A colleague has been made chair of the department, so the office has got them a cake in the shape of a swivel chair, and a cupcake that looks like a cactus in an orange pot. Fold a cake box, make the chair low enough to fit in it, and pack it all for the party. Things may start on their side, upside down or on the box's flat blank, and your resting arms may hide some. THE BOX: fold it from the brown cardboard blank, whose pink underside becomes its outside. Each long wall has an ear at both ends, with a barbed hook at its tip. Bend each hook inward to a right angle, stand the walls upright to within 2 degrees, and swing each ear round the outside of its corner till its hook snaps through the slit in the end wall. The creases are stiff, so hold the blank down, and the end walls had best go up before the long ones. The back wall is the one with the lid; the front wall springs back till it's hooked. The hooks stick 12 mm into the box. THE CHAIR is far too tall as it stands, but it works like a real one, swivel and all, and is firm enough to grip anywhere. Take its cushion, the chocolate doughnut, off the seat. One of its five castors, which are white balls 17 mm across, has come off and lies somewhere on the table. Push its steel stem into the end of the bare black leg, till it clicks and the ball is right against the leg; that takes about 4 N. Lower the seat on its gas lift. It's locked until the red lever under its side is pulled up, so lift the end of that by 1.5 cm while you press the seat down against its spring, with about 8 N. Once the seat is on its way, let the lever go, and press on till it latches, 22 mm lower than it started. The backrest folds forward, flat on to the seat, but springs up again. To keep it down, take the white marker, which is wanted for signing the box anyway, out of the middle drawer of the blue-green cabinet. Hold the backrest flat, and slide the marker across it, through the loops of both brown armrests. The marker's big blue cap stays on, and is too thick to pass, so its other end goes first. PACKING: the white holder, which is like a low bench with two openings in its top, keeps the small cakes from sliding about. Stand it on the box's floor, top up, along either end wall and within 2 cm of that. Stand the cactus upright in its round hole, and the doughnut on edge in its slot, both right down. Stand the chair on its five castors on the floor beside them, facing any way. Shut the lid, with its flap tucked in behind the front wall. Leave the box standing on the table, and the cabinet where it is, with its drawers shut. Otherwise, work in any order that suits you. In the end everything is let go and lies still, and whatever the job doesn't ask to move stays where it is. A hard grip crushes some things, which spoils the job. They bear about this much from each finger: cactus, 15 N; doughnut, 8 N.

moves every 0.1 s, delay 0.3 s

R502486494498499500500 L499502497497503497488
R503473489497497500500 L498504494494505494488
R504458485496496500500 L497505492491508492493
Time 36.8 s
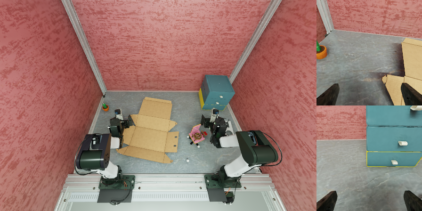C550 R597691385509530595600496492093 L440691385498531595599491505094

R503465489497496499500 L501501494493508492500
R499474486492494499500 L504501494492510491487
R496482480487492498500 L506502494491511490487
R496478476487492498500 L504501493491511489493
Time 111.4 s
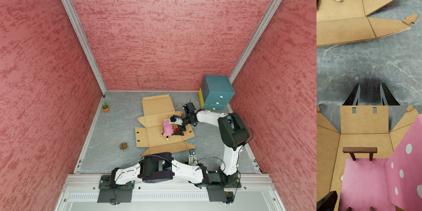C550 R525701364423564491485496599093 L551714313500573568600498503032

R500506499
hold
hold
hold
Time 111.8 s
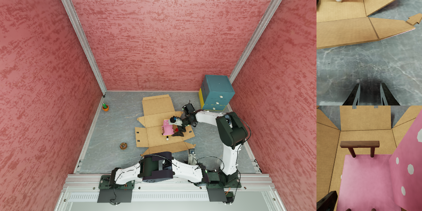C550 R525704363424564489485499599093 L550715314499573568600499503032

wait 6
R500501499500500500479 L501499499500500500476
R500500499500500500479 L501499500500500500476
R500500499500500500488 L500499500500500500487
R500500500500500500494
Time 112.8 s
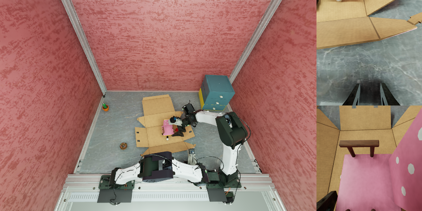C550 R525705364424564489485499599088 L550715314499573568600499503027

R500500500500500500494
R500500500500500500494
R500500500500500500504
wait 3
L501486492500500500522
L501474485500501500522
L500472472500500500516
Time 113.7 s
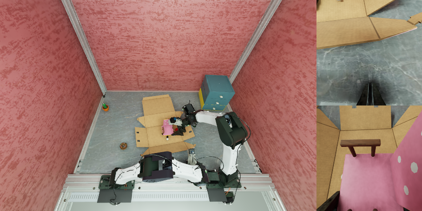C550 R525705363424564489485500599078 L550715314499573568600499503008

L500475462500500498505
L498480460
L495486466
L495489474499497498500
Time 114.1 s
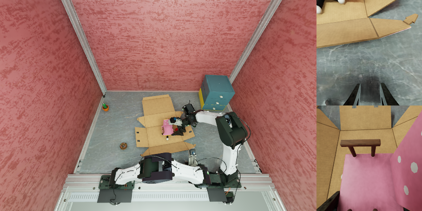C550 R525705363424564489485500599078 L550712310498573568600501502032

L496492480499497499500
L496494482
L497497483
L496500484
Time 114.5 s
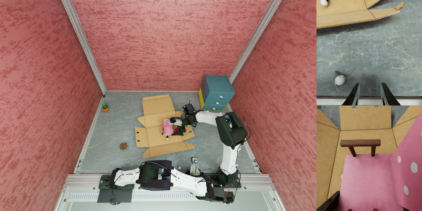C550 R525705363424564489485500599078 L550708300500572569600500500033

L496501485
L496503485
L497503485
L497503486
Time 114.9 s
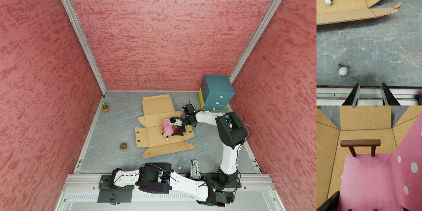C550 R525705363424564489485500599078 L549706296500572569600499501033

L497503489
L497503492
L498503493
L498503494
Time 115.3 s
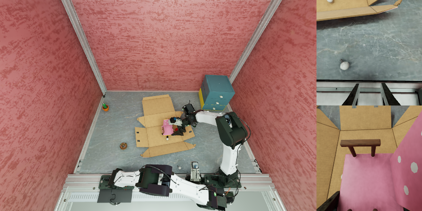C550 R525705363424564489485500599078 L549706294500572570600498501033

L498503494
L498503494
L498503494
L499503494
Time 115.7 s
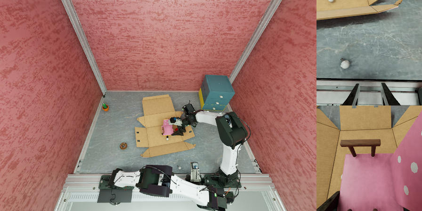C550 R525705363424564489485500599078 L549706294500572570600499502033

L499503494
L499503494
L498503494
L498503494
L498503494
L498503494
L498503494
L499503495
L499502497
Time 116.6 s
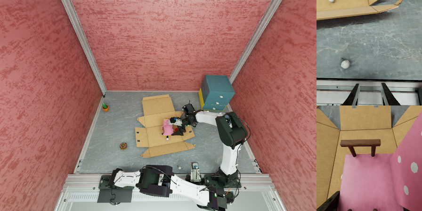C550 R525705363424564489485500599078 L549706293499572570600499502033

hold
hold
hold
L492501507497494499500
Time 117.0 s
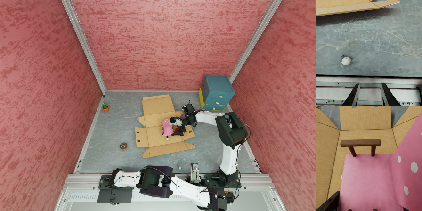C550 R525705363424564489485500599078 L548707292499573569600499502033

L485502514494488499500
L485501514495488499500
L482499516494486499500
L482497514494486498500
L481496512494487498500
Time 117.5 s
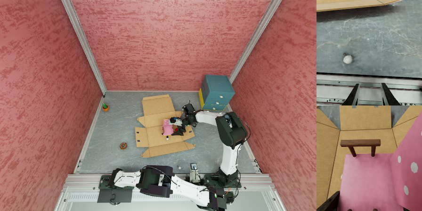C550 R525705363424564489485500599078 L547708293496575566600500507033

L485492508496491498500
L488489508496492496500
L490487507496492496500
L490488508496492496500
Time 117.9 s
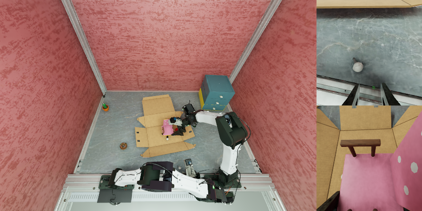C550 R525705363424564489485500599078 L542711297486578562598502520033

L491489509496492496500
L490490509497492497500
L490490508497493497500
L492489506497494497500
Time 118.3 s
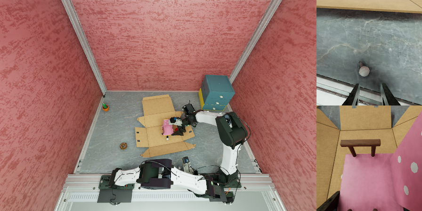C550 R525705363424564489485500599078 L540711298483580558596501527033

L493488504498496497500
L496488503499498497500
L496488503499498497500
L497488503
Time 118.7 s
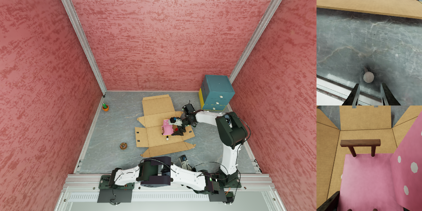C550 R525705363424564489485500599078 L538712300480581555595501532033

L497488503
L497488503
L497488503
L497488503
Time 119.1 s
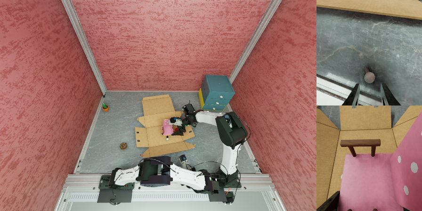C550 R525705363424564489485500599078 L537712300480581554594501533033

L497488503
L497488503
L499489503
L500494503
L499499501
L498502501
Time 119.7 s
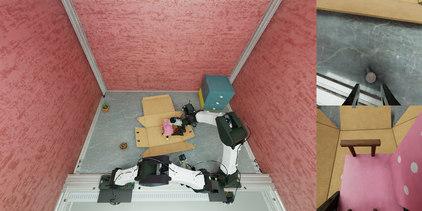C550 R525705363424564489485500599078 L537710300481582554594500534033

L498502500
L499502500
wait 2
L499506502
L498510504
L498513505500501501500
L500514505
L503513504
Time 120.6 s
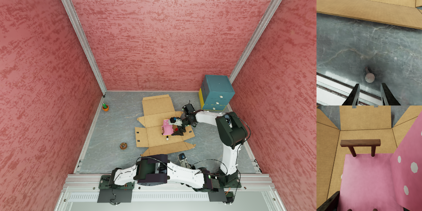C550 R525705363424564489485500599078 L537708301481582554594499535033

L504513503
L504513503
L504514504
L503512504
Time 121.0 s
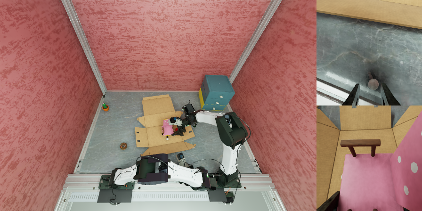C550 R525705363424564489485500599078 L535711302480582554593500535033

L503510503
L503509502
L503508501
L502508501
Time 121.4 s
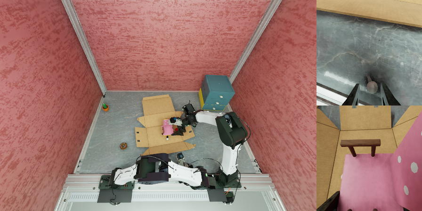C550 R525705363424564489485500599078 L535713303481582553593499536033

L502508501
L502508501
L502508501
L502508501
L501507501
L500507501
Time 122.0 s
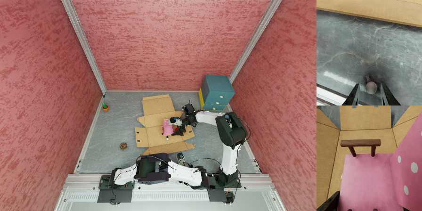C550 R525705363424564489485500599078 L536713303481583553594498535033

L500507501
L500507501
L500507501
L500507501
L500507501
L500507501
L500507501
L500506501
L500506501
L500505501
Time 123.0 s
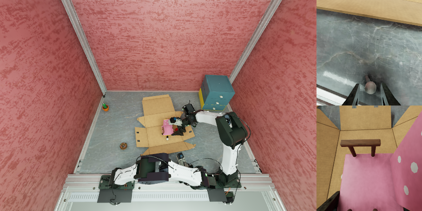C550 R525705363424564489485500599078 L536713303482583553594498535034

L500504501
L500503501
L499503501
L500503501
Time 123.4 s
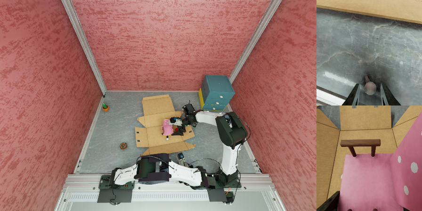C550 R525705363424564489485500599078 L536714303482583553594499534034

L499503501
L500505502501500501493
L500506502501499501493
L500506502
L500505502
L500503502
L501502502
L501502501
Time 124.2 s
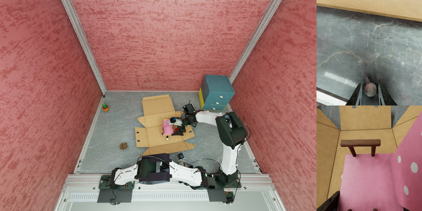C550 R525705363424564489485500599078 L536715303481583553594499534027

L501502501
L501502501
L501502501
L501502501
L501501501501500501482
L501501501501500501482
L501501501501500500490
L501501500501500500493
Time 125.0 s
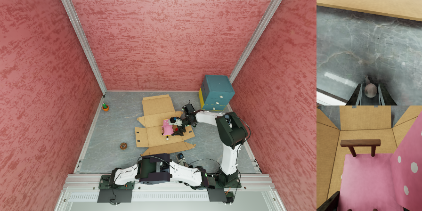C550 R525705363424564489485500599078 L536715303481582553594500534023

L501501500500500500493
L501501500500500500493
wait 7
L500490500
L499479500
L493472504500506499490
L485466507500511500490
L476464512501518499490
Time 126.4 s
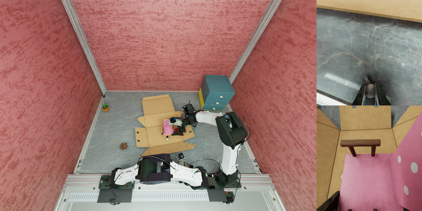C550 R525705363424564489485500599078 L536715304480582554594500534017

L476462516501523497490
L477465519502527496490
L481468519502529496490
L483471520503530496490
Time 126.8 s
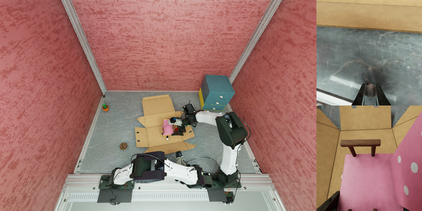C550 R525705363424564489485500599078 L529710305483582554597504525017

L485472520503531495490
L490475518503528495490
L496479515503525495490
L501483512502522496490
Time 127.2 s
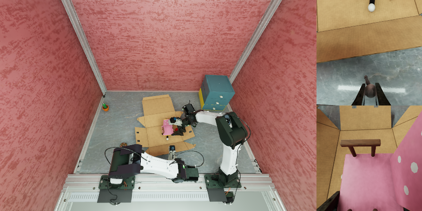C550 R525705363424564489485500599078 L519704311497583556600504500017

L499486509502521496490
L496486511501522496490
L495485513501525495490
L496486516500527495490
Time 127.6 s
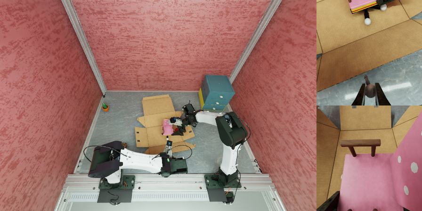C550 R525705363424564489485500599078 L514700316509582556598504478017

L498487516501530494490
L500488516501532494490
L502489516501534494490
L505488516502535494490
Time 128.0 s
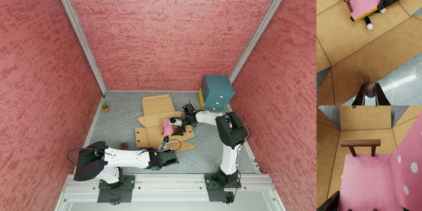C550 R525705363424564489485500599078 L507699322518583552592505461017

L507489516503536493490
L508490515503537493490
L509490515504537492490
L512490512505534491490
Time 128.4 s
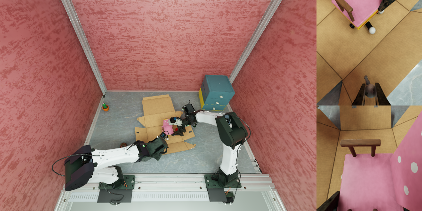C550 R525705363424564489485500599078 L502699328528585545582504443017

L514492510505531491490
L514494508504528492490
L513493510504526492490
L514493518505528491490
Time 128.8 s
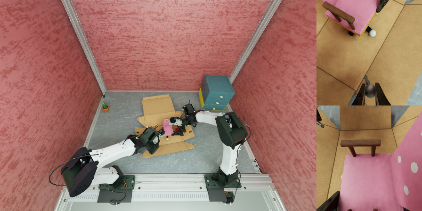C550 R525705363424564489485500599078 L499700336539586533563502422016

L516493526507531490490
L517495531507534490490
L517497532508535489490
L518491521508528489490
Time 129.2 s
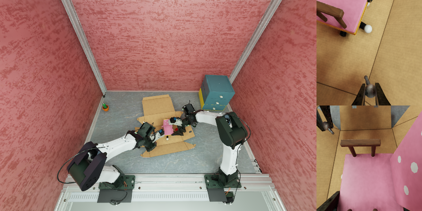C550 R525705363424564489485500599078 L497705339544588520546498411016

L516491517508527490490
L514491514506525491490
L513494517505524491490
L510492512505517492490
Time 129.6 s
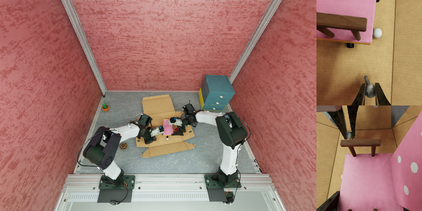C550 R525705363424564489485500599078 L497710349549586509523497403016

L510491506504516492490
L511489505504514492490
L511490508503513492490
L509491509503512492490
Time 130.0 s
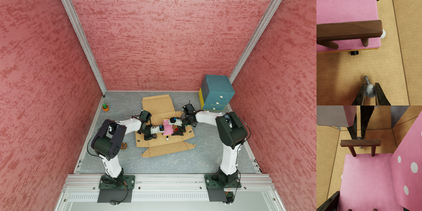C550 R525705363424564489485500599078 L498712354552586501506498400016

L509491508503511492490
L509491507502511492490
L509491506502510493490
L509489505502508493490
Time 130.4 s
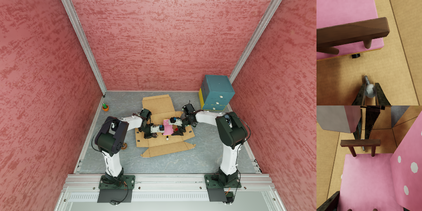C550 R525705363424564489485500599078 L499713356552585496496498400016

L509488502502506493490
L509487500502504492490
L509487500502503492490
L509487501502503492490
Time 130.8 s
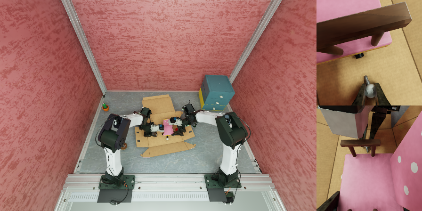C550 R525705363424564489485500599078 L499715358552585493489498401016

L509487501501502493490
L509487501501502493490
L509487501501502493490
L510487501502502493490
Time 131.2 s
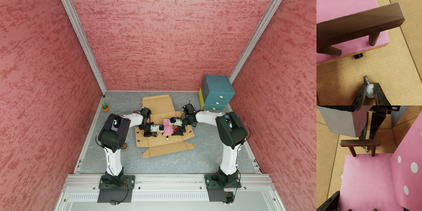C550 R525705363424564489485500599078 L499715358552585492487499401016

L510487502502502493490
L510487502502502493490
L510487502502502493490
L510487502502502493490
L510487502502502493490
L509488502502502493490
L507489502502501495490
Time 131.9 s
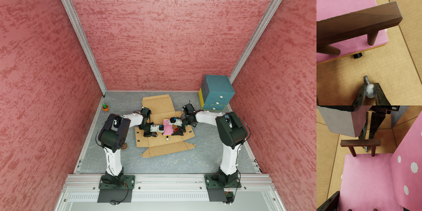C550 R525705363424564489485500599078 L499715358552585492487498401016

L505491502502501496490
L503493503502500497490
L503493503503500498490
L503493503503500498490
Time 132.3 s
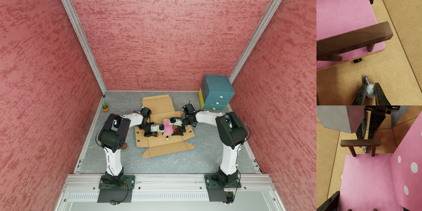C550 R525705363424564489485500599078 L500713357555583491486498401016

L502493503503500498490
L502494503502500498490
L502494503
L502494503
